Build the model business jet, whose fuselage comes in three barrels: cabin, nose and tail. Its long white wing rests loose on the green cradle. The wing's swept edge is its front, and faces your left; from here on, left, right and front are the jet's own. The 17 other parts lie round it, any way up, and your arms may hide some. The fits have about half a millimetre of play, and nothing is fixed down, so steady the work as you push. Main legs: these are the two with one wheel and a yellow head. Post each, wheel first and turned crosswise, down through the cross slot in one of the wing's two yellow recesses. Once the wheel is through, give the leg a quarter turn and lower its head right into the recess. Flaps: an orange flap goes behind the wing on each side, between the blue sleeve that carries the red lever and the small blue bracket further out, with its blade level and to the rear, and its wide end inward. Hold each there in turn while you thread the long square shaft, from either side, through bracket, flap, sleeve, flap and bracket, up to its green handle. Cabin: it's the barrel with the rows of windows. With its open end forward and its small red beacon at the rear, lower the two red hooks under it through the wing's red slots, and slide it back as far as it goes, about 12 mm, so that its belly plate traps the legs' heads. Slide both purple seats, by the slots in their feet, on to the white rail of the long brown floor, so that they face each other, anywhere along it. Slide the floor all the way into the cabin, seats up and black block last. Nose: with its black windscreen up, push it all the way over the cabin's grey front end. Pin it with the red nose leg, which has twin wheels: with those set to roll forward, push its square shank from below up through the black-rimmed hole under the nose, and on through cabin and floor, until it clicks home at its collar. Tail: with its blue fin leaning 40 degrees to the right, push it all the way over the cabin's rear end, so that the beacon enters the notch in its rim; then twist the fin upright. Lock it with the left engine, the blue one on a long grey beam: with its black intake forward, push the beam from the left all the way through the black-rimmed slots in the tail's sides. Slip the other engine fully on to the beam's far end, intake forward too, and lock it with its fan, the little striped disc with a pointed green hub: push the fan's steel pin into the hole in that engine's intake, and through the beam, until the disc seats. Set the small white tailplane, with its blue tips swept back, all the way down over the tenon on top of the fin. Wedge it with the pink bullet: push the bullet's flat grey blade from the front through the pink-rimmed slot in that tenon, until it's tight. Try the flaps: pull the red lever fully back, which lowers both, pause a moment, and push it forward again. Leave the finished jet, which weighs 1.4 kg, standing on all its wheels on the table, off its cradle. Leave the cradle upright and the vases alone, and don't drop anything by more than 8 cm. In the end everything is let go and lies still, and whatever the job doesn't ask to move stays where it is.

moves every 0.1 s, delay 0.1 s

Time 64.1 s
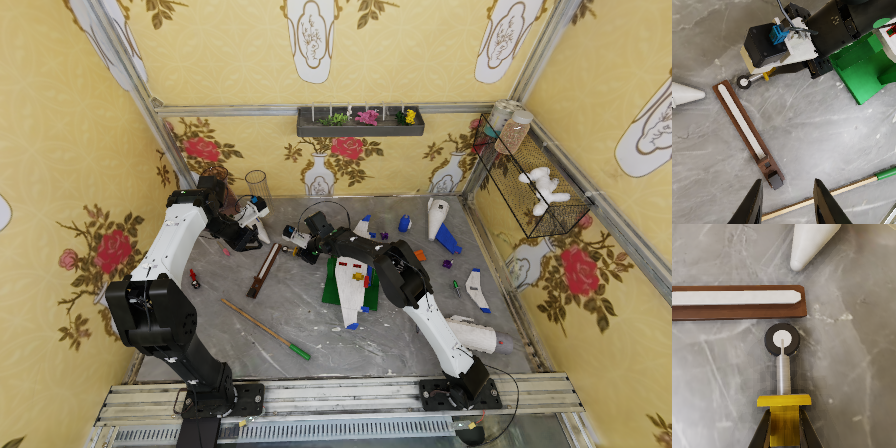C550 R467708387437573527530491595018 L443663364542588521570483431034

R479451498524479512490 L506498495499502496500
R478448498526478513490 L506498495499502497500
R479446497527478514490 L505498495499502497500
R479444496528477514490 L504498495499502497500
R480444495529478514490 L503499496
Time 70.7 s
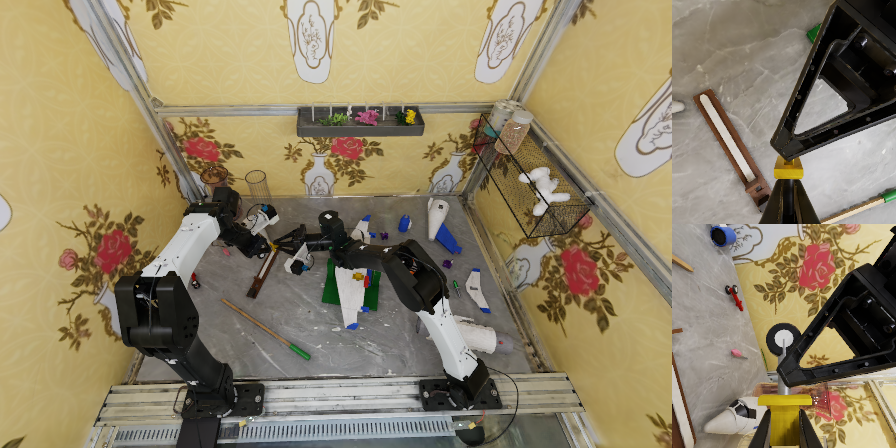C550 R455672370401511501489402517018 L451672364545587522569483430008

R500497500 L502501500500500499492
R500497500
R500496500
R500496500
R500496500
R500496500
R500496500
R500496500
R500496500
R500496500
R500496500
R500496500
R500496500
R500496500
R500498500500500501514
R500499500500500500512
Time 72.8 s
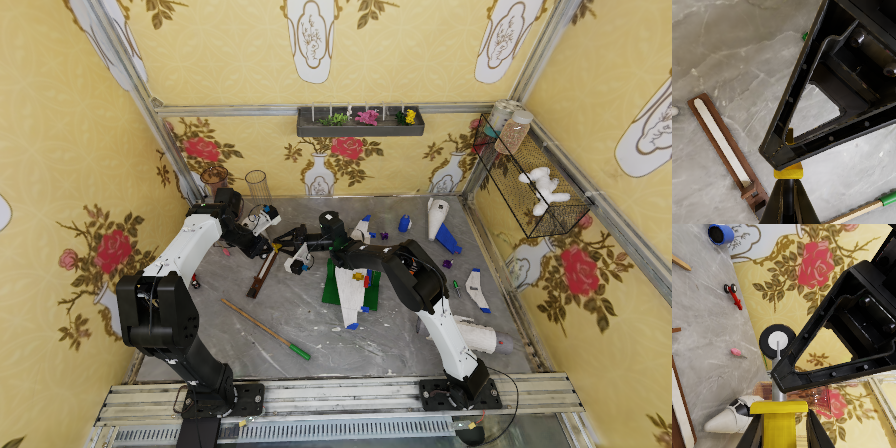C550 R457674370401512502489402519029 L452672364546586522568482429008

R535491499 L493484474504504499492
R532491498 L491478465506505499492
R531486486498497500500 L491474461507506498492
R532482477495496499500 L493476461506508498492
R535477472492496499500 L494480460504508497492
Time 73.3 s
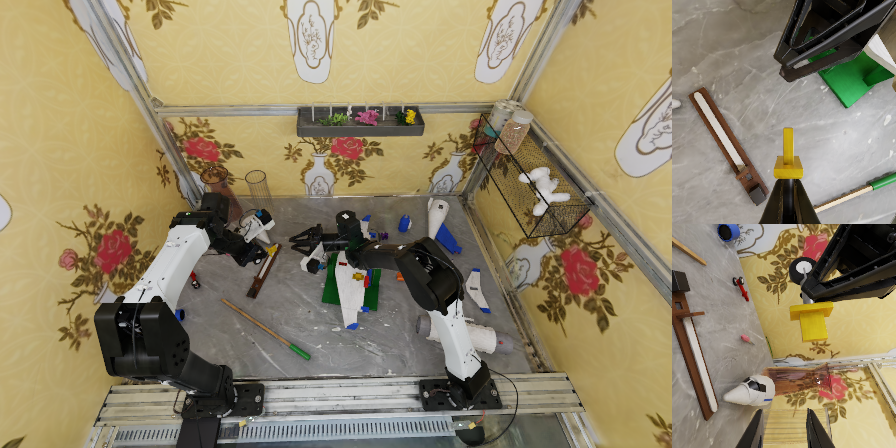C550 R470671369401513504489403523029 L450664353548583527565487425008

R525479479494496500500 L496489470502507498492
R526483479491496499500 L498488470503508497492
R528490476488496497500 L500485469504509497492
R535492471485496496500 L500480464506510496492
R527492477488496497500 L501483471505509497492
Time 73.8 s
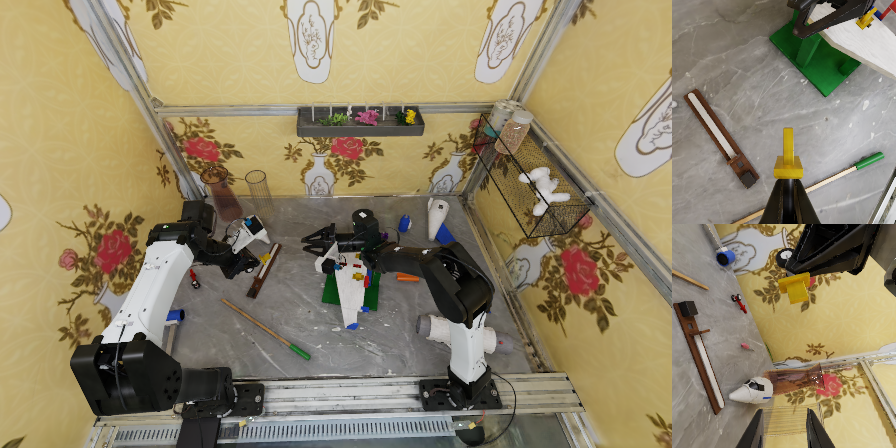C550 R481662362401512503489406531029 L449657343553580529559491419008

R526488478487496497500 L504484476505510496492
R528490476484496497500 L507486480506511496492
R533491472481496495500 L508483480507512495492
R536485471478496496500 L514478488511514495492
R535482472475495496500 L519476497513515494492
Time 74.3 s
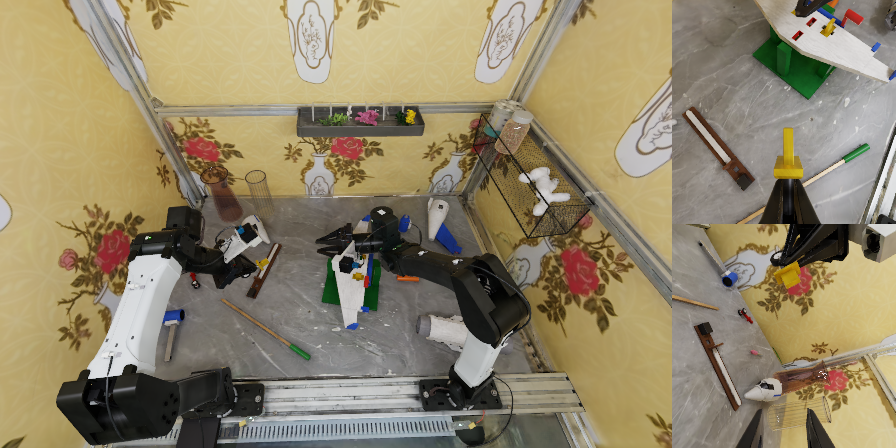C550 R492652355401513501489410543029 L451650335560574531548497413008

R527491476477495496500 L518480503511513495492
R522496480475495495500 L522482516513513495492
R519498482473495494500 L525484528514513494492
R516498485475496495500 L523487531513512495492
R512490490477496497500 L523490538513510495492
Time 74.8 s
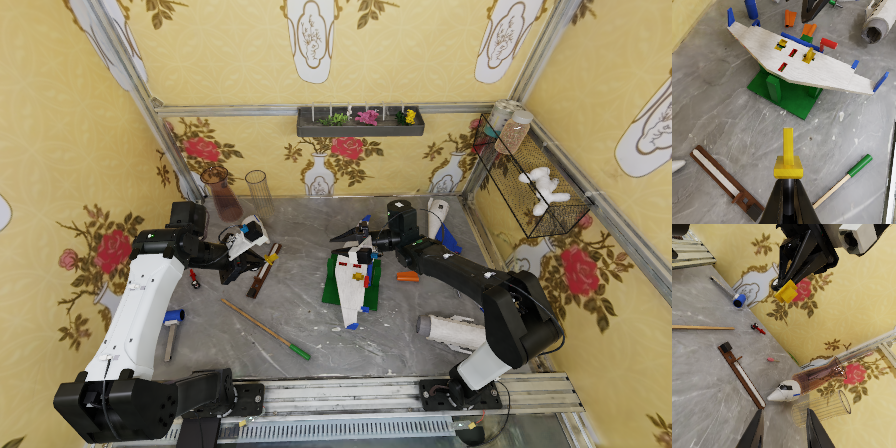C550 R501647350401517497485424564029 L459646340568567530535506407008

R507486494478496498500 L523491541513509496492
R505485497478496498500 L524491543513508496492
R501487501478496498500 L524492546513508496492
R498493504476496497500 L524492547513507496492
R496498506475496497500 L524491547512507495492
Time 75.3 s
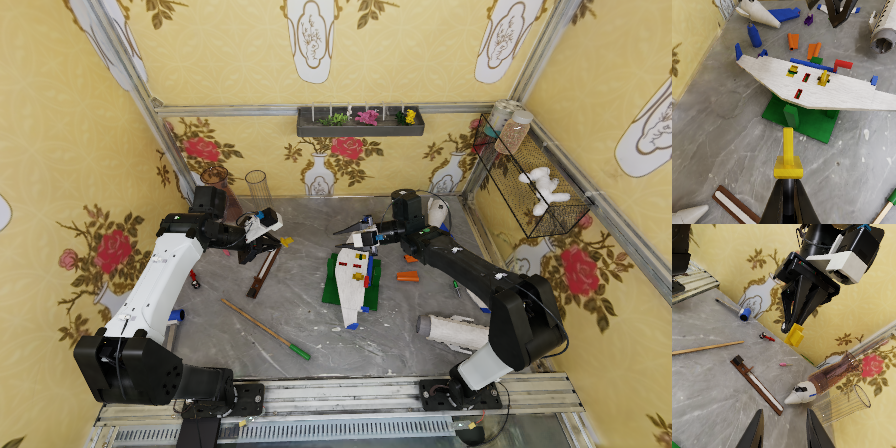C550 R501639351402516493484438577029 L467645354573561530525516405008

R488503514473497496500 L517492534509505496492
R483504517473497496500 L509492521507503497492
R480504517475496497500 L504493510504501498492
R482505513478496497500 L504492506504501498492
R484505508481496497500 L503493506503501499492
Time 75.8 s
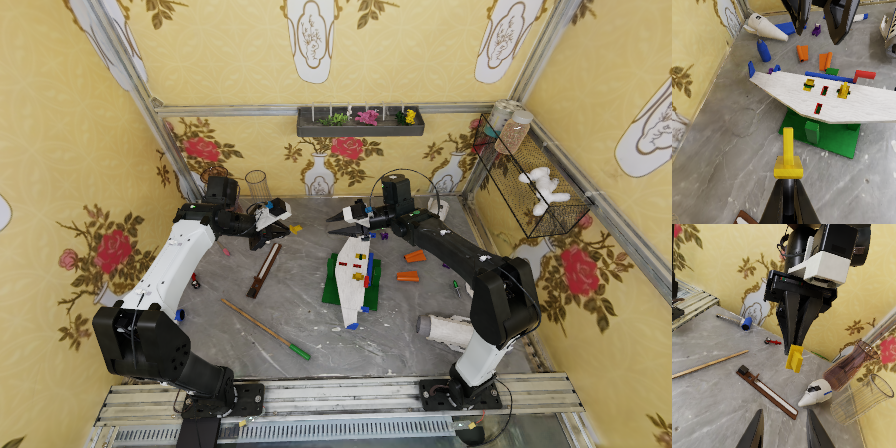C550 R496638360402517490484459589029 L470645362576558531522521405008

R486504506484496498500 L503494505503501499492
R488505504486496498500 L503495504
R490507502487496498500 L502499503
R491507502489495498500 L501501502
R491507501490495499500 L500502502
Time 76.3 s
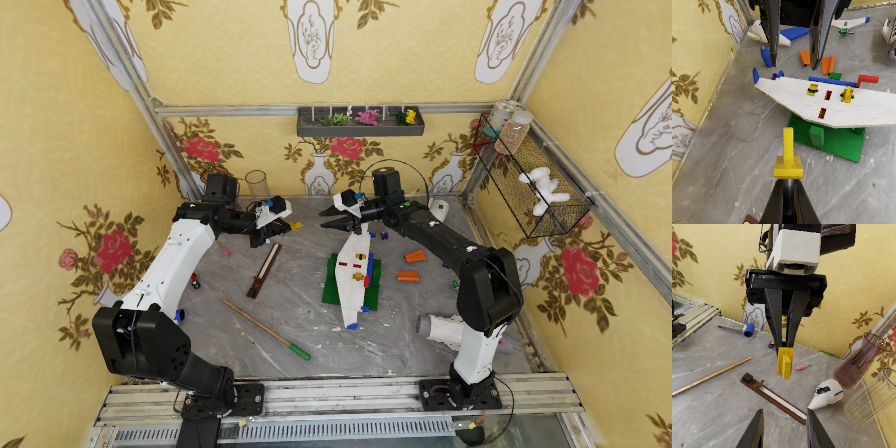C550 R492637364402517488483469594029 L471643363577556532522524405008

R491507501490495499500
R491508500490495499500
R493507499492496499500
R495507497494496499500
R497507495495496499500
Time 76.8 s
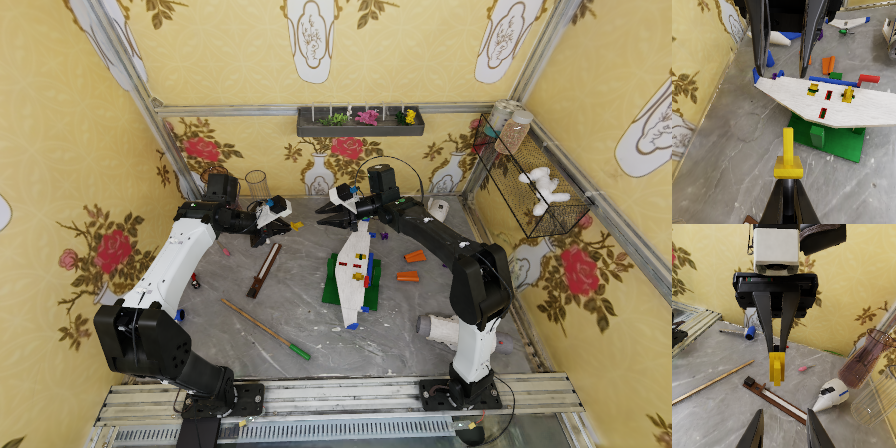C550 R490637366402517487483475595029 L471644363577556531522523405008

R497507495496496499500
R497507495496496499500
R497506495496495499500
R498506496497496500500
R499505497498497500500
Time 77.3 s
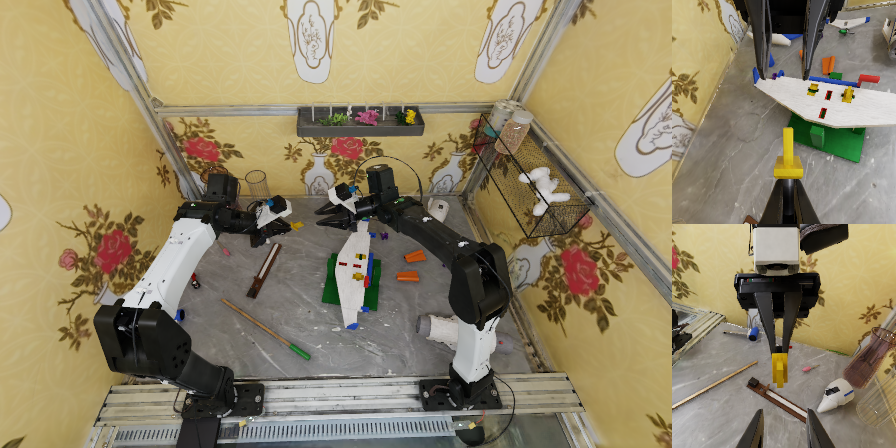C550 R489637366403517485481478596029 L471644363577556531522523405008

R500504498
R500503498
R500503499
R500502500
R500502500
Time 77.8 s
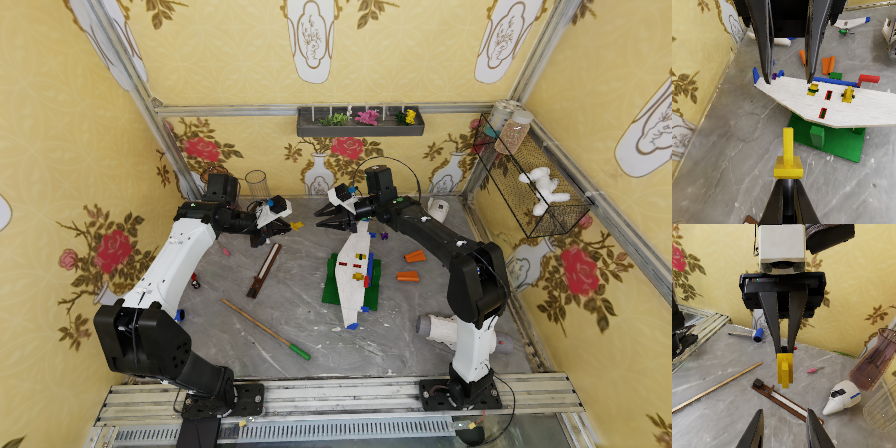C550 R489638365403517483479479596029 L471644363577556531522523405008

R500502501
R500502501
R500502500
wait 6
R490500500
R482502499502500501500
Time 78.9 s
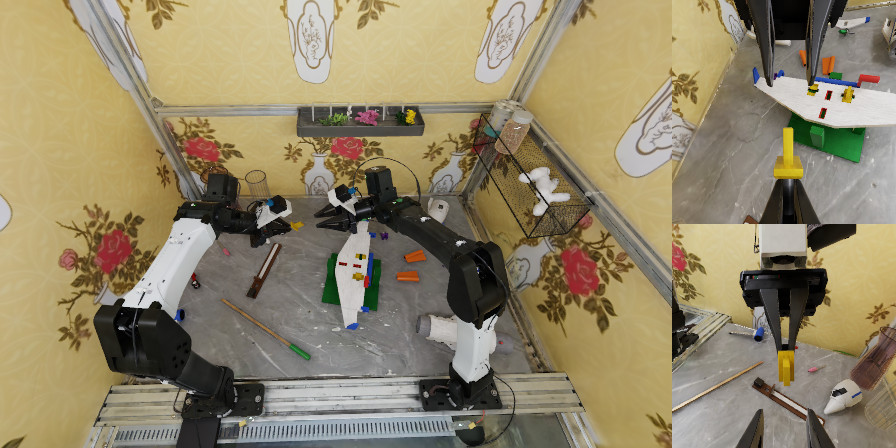C550 R489638365403517482479479595029 L471644363577556531522523405008

R479503499
R480504501
R485503504
R488502506500503500500
R490501506
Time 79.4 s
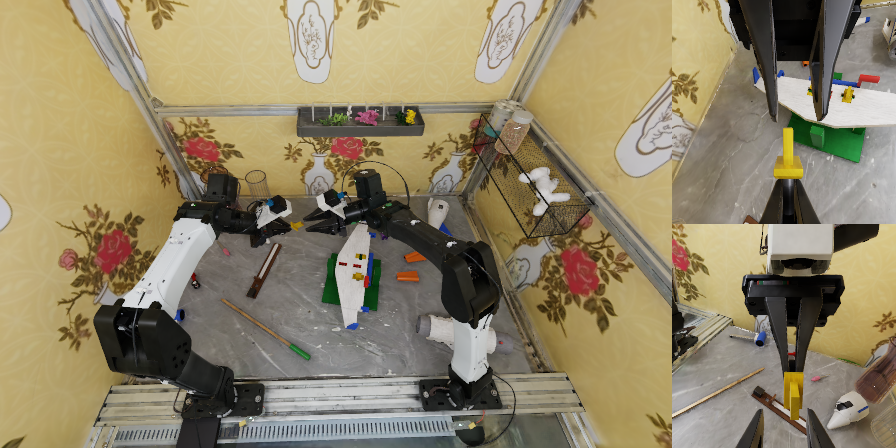C550 R481640362403516480477477594029 L471644363577556531522523405008

R491501506
R491499505
R490498504
R490497504
R492497505
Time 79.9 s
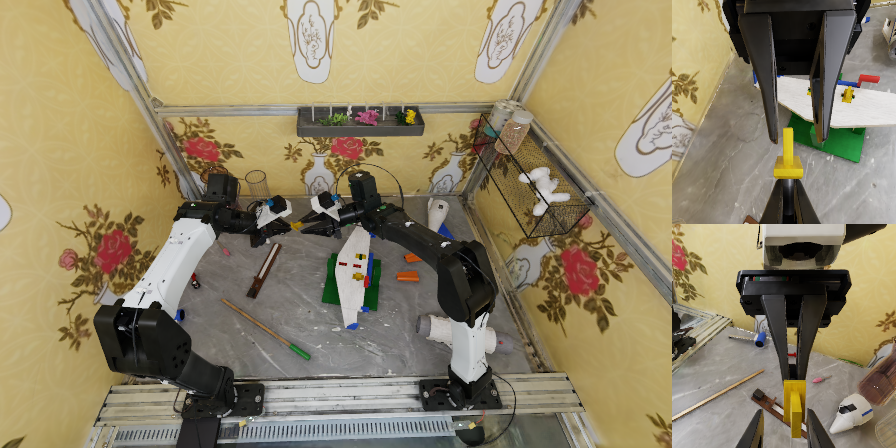C550 R478641361403516480476478595029 L471644363577556531522523405008

R495496507
R498495507
R499494507
R499494507502502501500
R499494507501502501471
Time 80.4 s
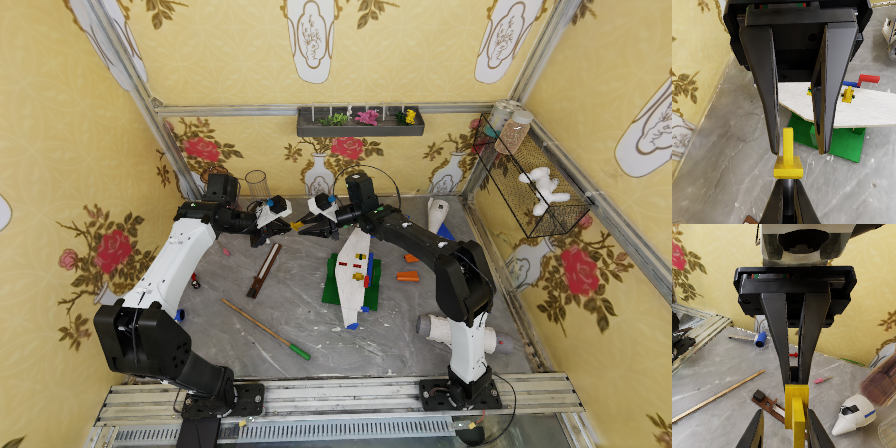C550 R477642362403516480477478595029 L471644363577556531522523405008

R499494506501502501471
R500494504501502500488
R500495501501500500495
R500495501501500500495
R500496501501500501495
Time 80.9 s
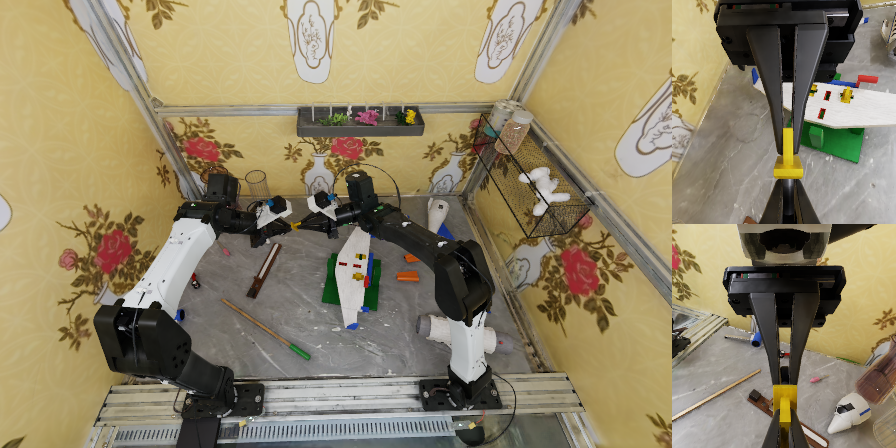C550 R477641363403517482478478595006 L471643363577556531521524405008

R501496500
R501496500
R501496500
R501496500
R501497500
R501497500
R501497500
R500497499
R500497499
R500497499
R501498499
R500498499
R500498499
R500498499
R500498499 L500502499
R500499498 L500501499
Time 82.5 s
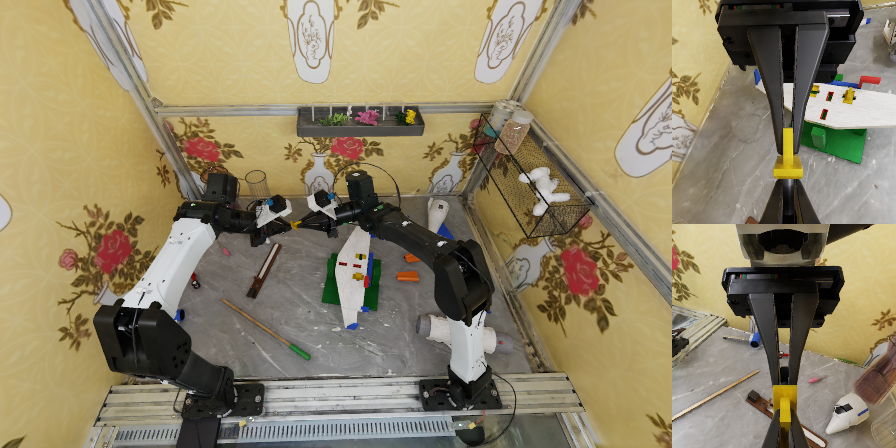C550 R477641364403516482479478595006 L471643363577556532522524405008

R500499499 L500502499
R500499499 L500501499
R501499499 L500501499499500500514
R500499498 L500502499499500500512
R500499498 L500501499499500500510
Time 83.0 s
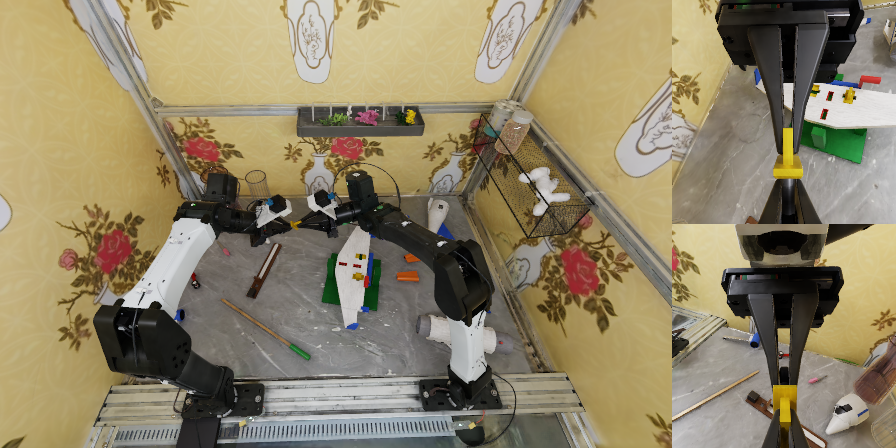C550 R476640364403515482479476595006 L470644363576556532522523405019

R501502498
R501503497 L490492496
R501504497 L480485493
R507506500494507495495 L472478489
R513509504491514493495 L469472487
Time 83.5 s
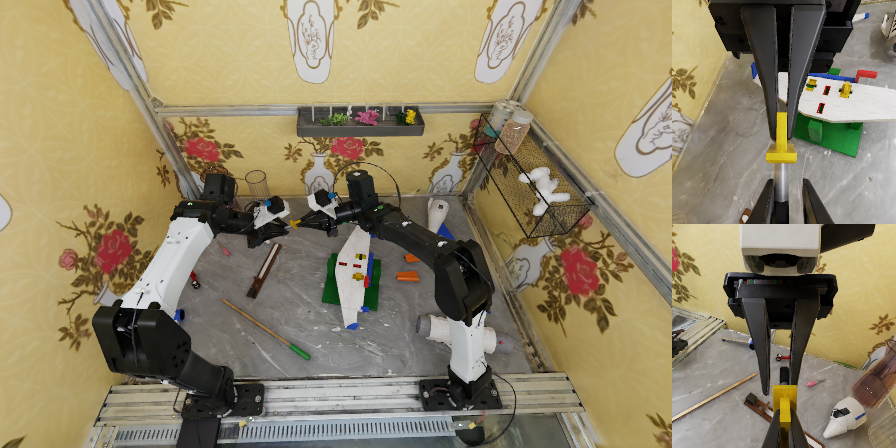C550 R477640363403515482479477595006 L466642362575558532523523405019

R516512505487519491495 L481479488501502497500
R516514507486522490495 L493487490500503497500
R515516509485524489495 L501493492499503497500
R516520512484525489495 L503492495501503496500
R517521513483526489495 L502491498502502496500
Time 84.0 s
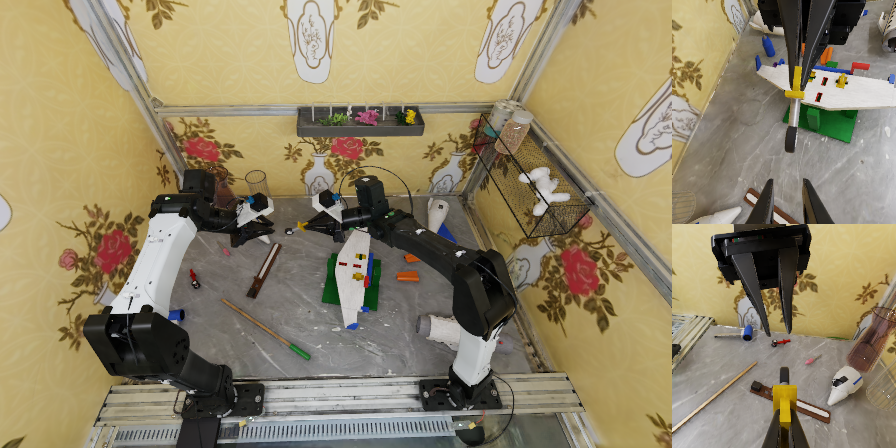C550 R483641362403524502499491600006 L460639359574559531523521405019

R517522512483526489495 L502491499502502496500
R517521511483525489495 L501492500502501497500
R517521510483525489495 L500493500502501498500
R518522509483525489495 L500496501
R519523509483526488495
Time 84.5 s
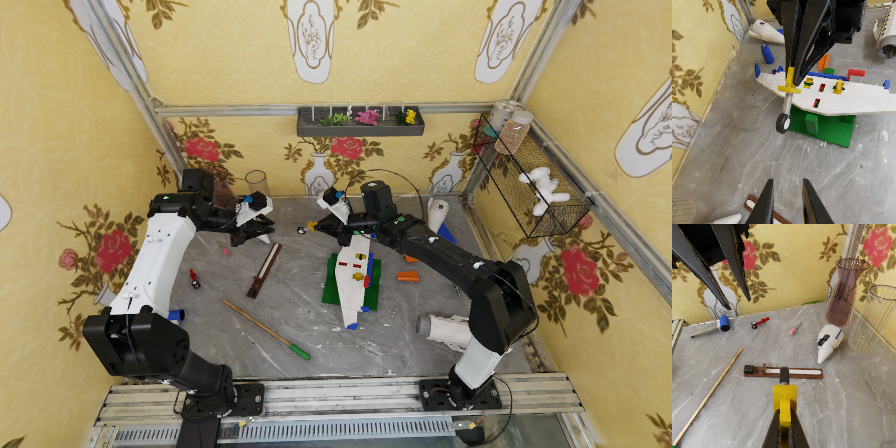C550 R489644365410537523527506596006 L461637359577556531522523405019

R519524508483526488495
R520524508483526488495
R521523508483526488495
R522521508484526488495
R522518508485526489495
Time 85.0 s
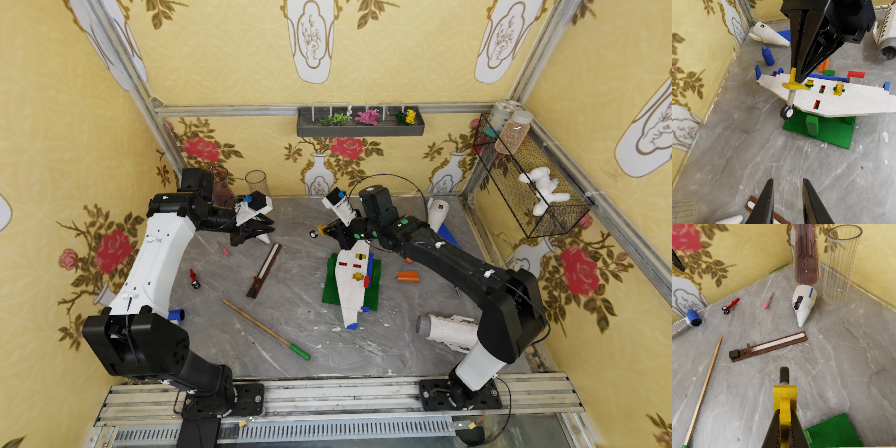C550 R496651366425555537554518582006 L461636359577556531522523405019

R521512508486525490495
R521508509487525490495
R521507508487526490495
R522511508486526489495
R522518507485526488495
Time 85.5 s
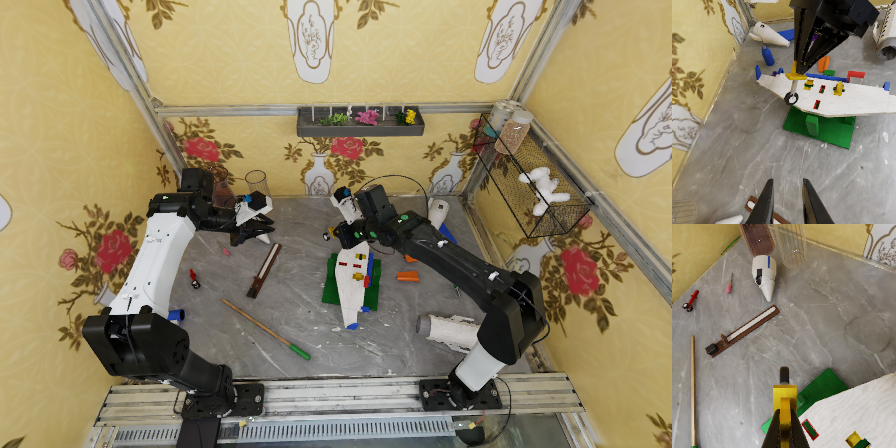C550 R503652366443568545576523561006 L461636359577556531522523405019

R522524508484526487495
R523529507483526486495
R523531506483525486495
R524529505483525486495
R525527505483526486495
